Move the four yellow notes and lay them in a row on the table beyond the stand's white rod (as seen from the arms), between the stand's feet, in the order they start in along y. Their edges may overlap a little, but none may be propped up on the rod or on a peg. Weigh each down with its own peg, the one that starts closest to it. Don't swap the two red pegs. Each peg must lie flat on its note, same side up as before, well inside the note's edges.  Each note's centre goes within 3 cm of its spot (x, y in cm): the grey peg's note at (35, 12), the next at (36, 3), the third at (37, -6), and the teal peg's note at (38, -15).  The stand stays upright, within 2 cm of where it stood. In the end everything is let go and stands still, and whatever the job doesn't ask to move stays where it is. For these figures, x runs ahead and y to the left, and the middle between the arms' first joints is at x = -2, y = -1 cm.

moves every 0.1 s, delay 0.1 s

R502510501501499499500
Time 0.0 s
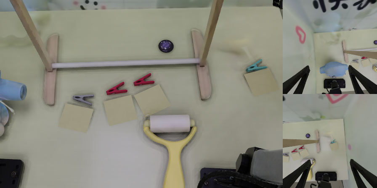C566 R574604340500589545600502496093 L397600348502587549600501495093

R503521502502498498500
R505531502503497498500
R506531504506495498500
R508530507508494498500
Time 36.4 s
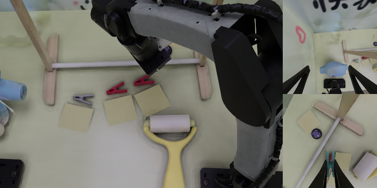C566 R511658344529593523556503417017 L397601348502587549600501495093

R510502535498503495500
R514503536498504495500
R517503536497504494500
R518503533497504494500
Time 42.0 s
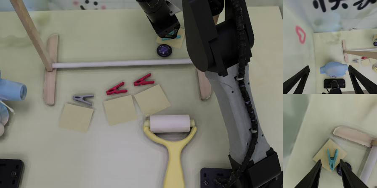C566 R522672378538592514539498408045 L397601348502587549600501495093

R477460476502487498508
R470465469503485497505
R479478476501489498500
R482489476501490497509
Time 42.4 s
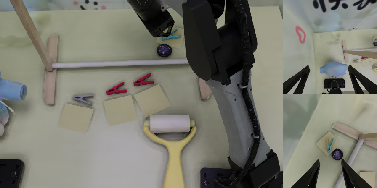C566 R514661371537591520551499414053 L397601348502587549600501495093

R481495475501490497508
R477496470502488497500
R476492478504490499500
R473491479506489500509
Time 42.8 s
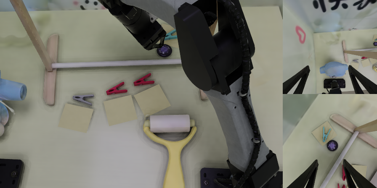C566 R508661362538590522560494420061 L397601348502587549600501495093

R473491480506489500509
R472493475506489499505
R477493481505491500500
R475493479505491501508
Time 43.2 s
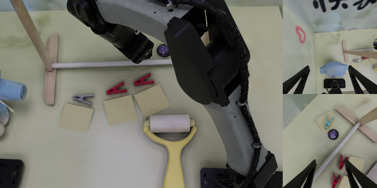C566 R497661353536588530571494430069 L397601348502587549600501495093

R475492478505491501508
R472492475506489500505
R477492480506492501500
R476493478506491501509
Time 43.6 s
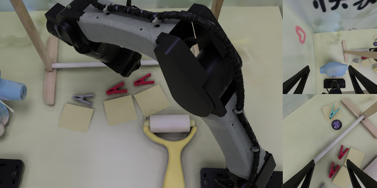C566 R490661346534587535578494438077 L397601348502587549600501495093

R476492478506492501508
R473492475506490501500
R478492480505492502500
R475493478505492502509
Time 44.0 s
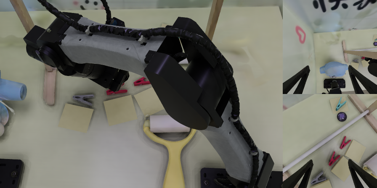C566 R482661337531586541585495448085 L397601348502587549600501495093

R474493478505492502509
R470493476506490501505
R474494481505492501500
R475502479504491500500
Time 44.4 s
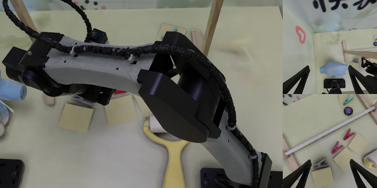C566 R473658329524585547591498458093 L397601348502587549600501495093

R477512479504491498500
R477517479504491497500
R477516482503492498500
R480517487503493500500
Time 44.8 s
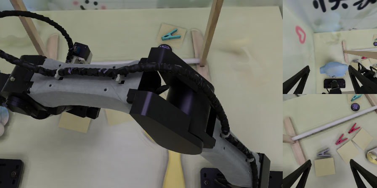C566 R466660321520583551594497467093 L397601348502587549600501495093

R486518494503495501500
R490520498503496501500
R494522499503496499500
R496522498502496498500
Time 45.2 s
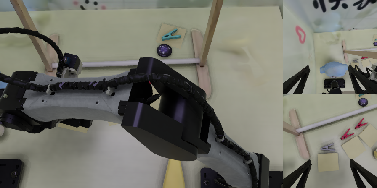C566 R462663318516583554596500472093 L397601348502587549600501495093

R496521497502496498500
R496519497502496498500
R496519497502497498500
R497519497502497498500
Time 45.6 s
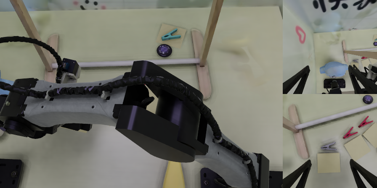C566 R461666317515582555597500475093 L397601348502587549600501495093

R498517498501497498500
R500514498
R500512499
R501511499
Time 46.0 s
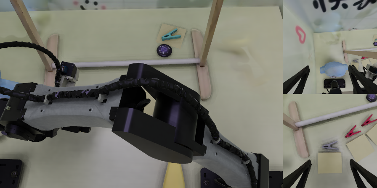C566 R459668317513582555597500477093 L397601348502587549600501495093

R502511499
R502511499
R502509499
R500506500
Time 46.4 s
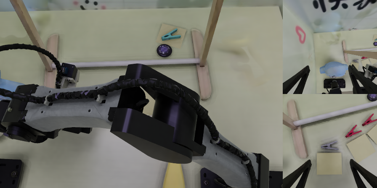C566 R460670317514582556597499477093 L397601348502587549600501495093

hold
hold
hold
hold
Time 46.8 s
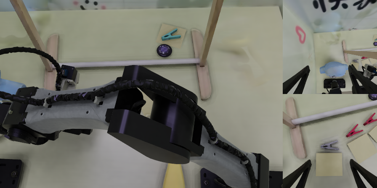C566 R460671317514582556597498478093 L397601348502587549600501495093

hold
R500502499
R500505498
R499508497500501500500
R499510497
R498511496
R498510497
R498509498
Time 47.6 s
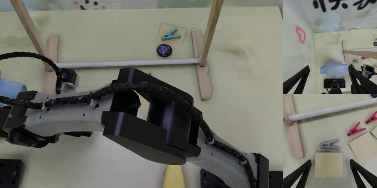C566 R460674316515581556598497479093 L397601348502587549600501495093

R499509499
R500509499501503501500
R500508499
R500506499
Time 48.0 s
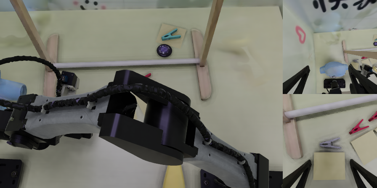C566 R459676316515581556598497478093 L397601348502587549600501495093

R500504499
R499503500
R500504500
R500504500
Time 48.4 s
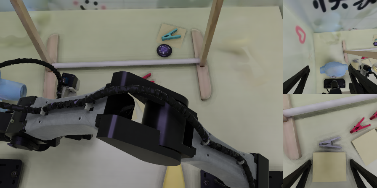C566 R459678316515581557597497478093 L397601348502587549600501495093

R500504500
R501505499
R501506499
R500500500500500500500
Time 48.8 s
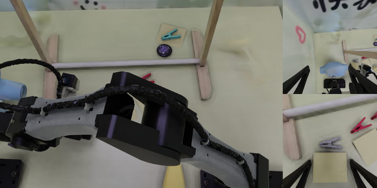C566 R459678316515581557597498478093 L397601348502587549600501495093

hold
hold
hold
hold
R500499500
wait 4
R500499500500500500495
R500499500500500500495
R500500500500500500494
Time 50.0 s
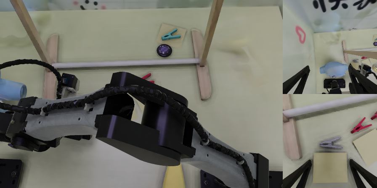C566 R459678316515581557597498478090 L397601348502587549600501495093

R500499500500500500494
R500499500500500500494
R500499500500500500494
R500500500500500500494
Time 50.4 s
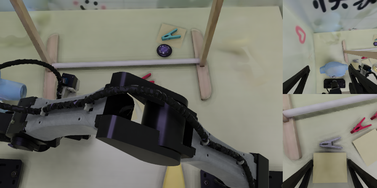C566 R459678316515580557597498478082 L397601348502587549600501495093

R499499500500500501494
R499500500500500501494
R499500500500500501494
R499500500500500501495
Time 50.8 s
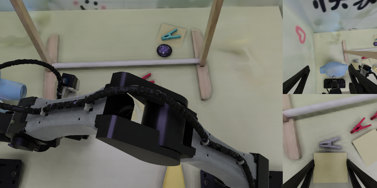C566 R459678316515580557597498478077 L397601348502587549600501495093

R499500500500500501495
R499500500500500501507
hold
hold
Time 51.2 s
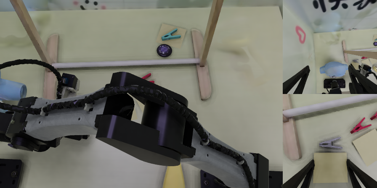C566 R459678316515580557597498478077 L397601348502587549600501495093

hold
R500490500
R500481500
R499472501500494501500
R498463502500488501500
R497457506500483501500
R496457509500480502500
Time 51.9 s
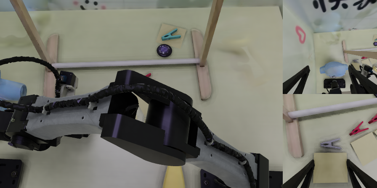C566 R459674316512581558599496484077 L397601348502587549600501495093

R496464513500479502500
R499471517500480501500
R499476521499481501500
R498477522499481502500
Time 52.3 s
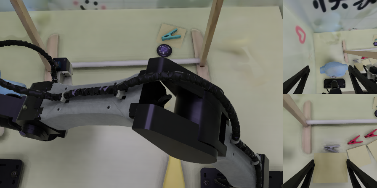C566 R460665319502581559600496503077 L397601348502587549600501495093

R497480523500480503500
R497482523500480503500
R496484524500479504500
R495485525500479505500
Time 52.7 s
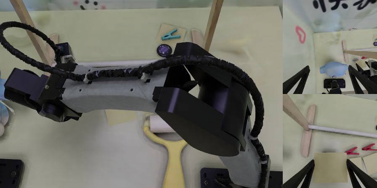C566 R463662328493582557598494521077 L397601348502587549600501495093

R494486527500479505500
R491485528501478505500
R488485529501477506500
R488485529501476506500
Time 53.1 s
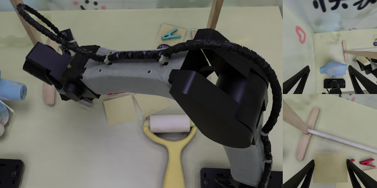C566 R465663336485583553593494536077 L397601348502587549600501495093

R486484530501475506500
R484483530502475506500
R481483530502473506500
R477483531502472507500
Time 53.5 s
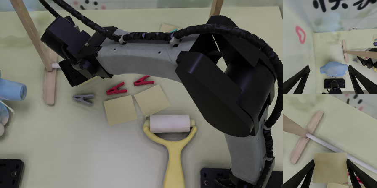C566 R465663345475585547584495553077 L397601348502587549600501495093

R474484532502471507500
R474490531501470506500
R476495527500469504500
R477496525500468504500
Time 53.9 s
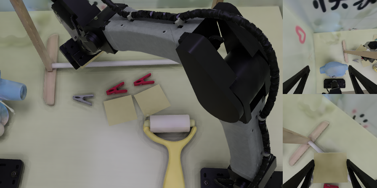C566 R462660356462583540570498571077 L397601348502587549600501495093

R479498520500468503500
R480501517499467503500
R481504513499467503500
R483507510499467503500
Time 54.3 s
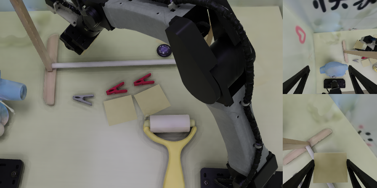C566 R457660365452583528548498588077 L397601348502587549600501495093

R486509506498468502500
R488510503498468502500
R490515501498470503500
R492519498497473503500
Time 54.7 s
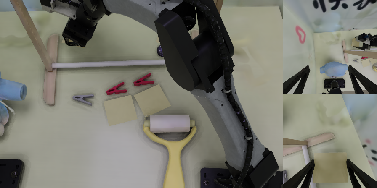C566 R453664371446583514522498597077 L397601348502587549600501495093

R495516495497480503500
R495515493497487503500
R496511492497492503500
R494510495498494504500
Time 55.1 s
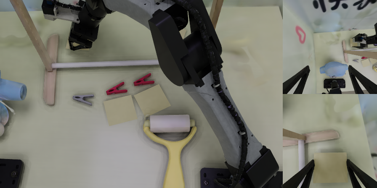C566 R453670371446584504506499600077 L397601348502587549600501495093

R495513496498496504500
R495514496497497504500
R495515497497497504500
R494513498498497504500
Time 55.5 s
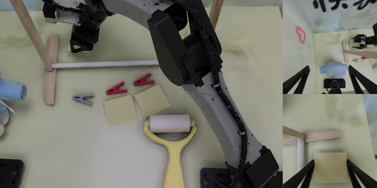C566 R453672370446584503504499600077 L397601348502587549600501495093

R494513498498498504500
R495513498498498504500
R495510498498498504500
R495508498498498504500
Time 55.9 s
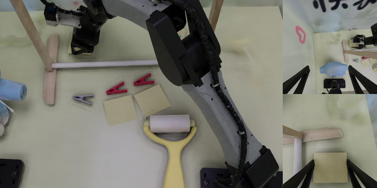C566 R453675370446584503504499600077 L397601348502587549600501495093

R495506498497498504500
R495505498497498504500
R495505498497498504500
R495504498498498504500
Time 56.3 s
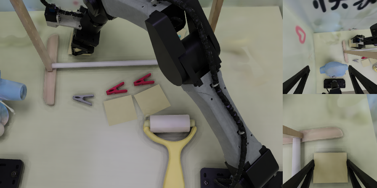C566 R453676370445584503504499600077 L397601348502587549600501495093

R496502499498498503500
R497500500499499503500
hold
R499498501
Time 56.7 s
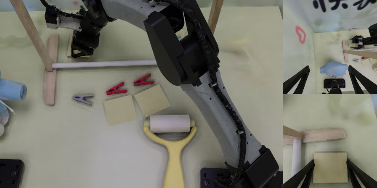C566 R452677369443582500502502600077 L397601348502587549600501495093

R500498501
hold
hold
hold
R501500500500500499514
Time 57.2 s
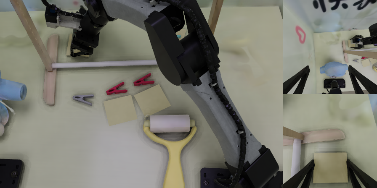C566 R452676370442582500502501600077 L397601348502587549600501495093

R501500500500500499514
R501499500500500499509
hold
hold
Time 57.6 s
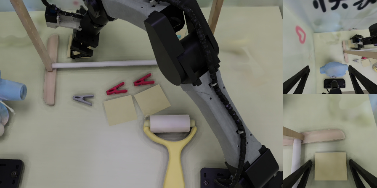C566 R452676369442582500502501600089 L397601348502587549600501495093

hold
R500491501
R499482501
R500469500501504500500
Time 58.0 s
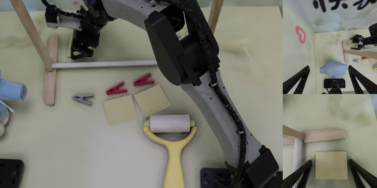C566 R452676369443582499502502600089 L397601348502587549600501495093

R501461498501507500500
R508455488501509498495
R514445480502510498495
R521450473502507498494
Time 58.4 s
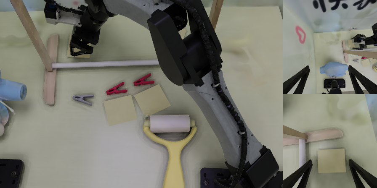C566 R454671368445584501507503600087 L397601348502587549600501495093

R524460469502503498494
R521477464502499497494
R519488461502497496494
R510491469503497497494
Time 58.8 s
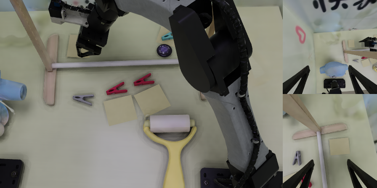C566 R464662357450586501509505599078 L397601348502587549600501495093

R501487467504496499494
R495484465505497500494
R494485458505497499494
R490488457505500499494
